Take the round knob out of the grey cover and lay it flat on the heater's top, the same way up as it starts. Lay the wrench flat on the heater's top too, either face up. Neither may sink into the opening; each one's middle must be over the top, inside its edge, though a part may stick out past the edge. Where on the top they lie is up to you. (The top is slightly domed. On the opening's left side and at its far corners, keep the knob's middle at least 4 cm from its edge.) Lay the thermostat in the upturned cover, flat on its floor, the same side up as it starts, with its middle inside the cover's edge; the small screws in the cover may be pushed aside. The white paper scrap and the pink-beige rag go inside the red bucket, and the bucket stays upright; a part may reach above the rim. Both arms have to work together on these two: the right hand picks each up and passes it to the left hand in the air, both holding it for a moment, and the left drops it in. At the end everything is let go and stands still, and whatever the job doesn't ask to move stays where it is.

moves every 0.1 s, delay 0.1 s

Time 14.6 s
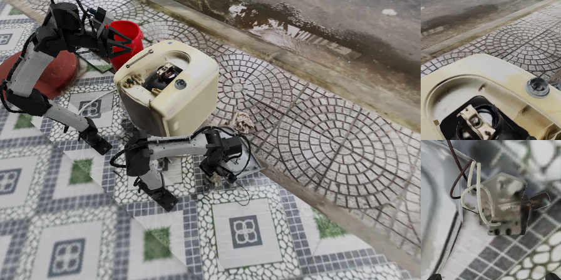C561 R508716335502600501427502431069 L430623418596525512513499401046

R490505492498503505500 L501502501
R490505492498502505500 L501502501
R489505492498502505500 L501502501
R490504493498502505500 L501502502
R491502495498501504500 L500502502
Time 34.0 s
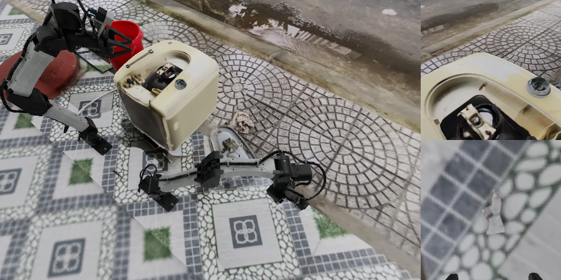C561 R578724304521594472425497434047 L430623418596526512513499401046

R506491494496502496500
R505492494496502497500
R505493494497501497500
R503495496498501498500
R501498498
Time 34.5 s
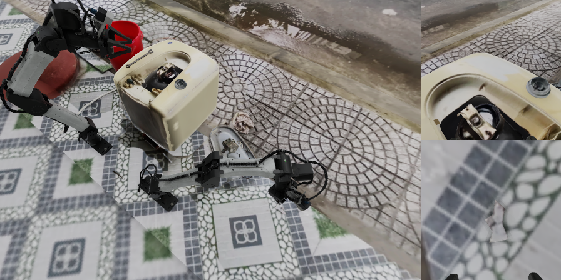C561 R579722303523592469424497435047 L430623418596526512513499401046

hold
hold
R498501500
R497503501
R497502501
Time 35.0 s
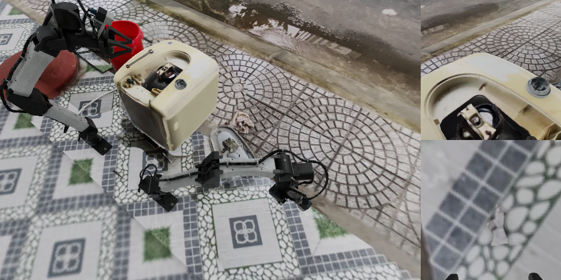C561 R580721302525591468424498435047 L430623418596526512513499401046

R500513497500498502500
R503523492500497502500
R508540486500494501500
R515549482500492499500
R517543482501492497500
R520530487501492494500
